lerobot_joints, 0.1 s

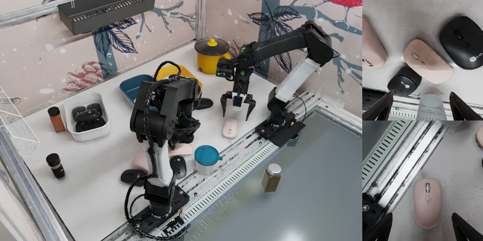R joints 32 68 39 -62 -28 -92, 95 -153 78, -26 40 -88, 83 55 0, 86. L joints -60 87 59 -65 -5 -65, 132 106 83, 4 8 -100, 10 -99 -8, 80. Camera -421 578 859, 55 -48 -68, -66 -75 -1
{"right_j1.pos": 31.7, "right_j2.pos": 68.2, "right_j3.pos": 39.3, "right_j4.pos": -61.9, "right_j5.pos": -27.8, "right_j6.pos": -91.8, "right_grip.pos": 91, "left_j1.pos": -60.0, "left_j2.pos": 86.8, "left_j3.pos": 59.3, "left_j4.pos": -64.9, "left_j5.pos": -4.6, "left_j6.pos": -64.9, "left_grip.pos": 85}

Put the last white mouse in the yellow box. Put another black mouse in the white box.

{"right_j1.pos": 31.7, "right_j2.pos": 68.2, "right_j3.pos": 39.3, "right_j4.pos": -61.9, "right_j5.pos": -27.8, "right_j6.pos": -91.8, "right_grip.pos": 91, "left_j1.pos": -55.0, "left_j2.pos": 75.1, "left_j3.pos": 51.3, "left_j4.pos": -64.4, "left_j5.pos": 3.5, "left_j6.pos": -29.8, "left_grip.pos": 85}
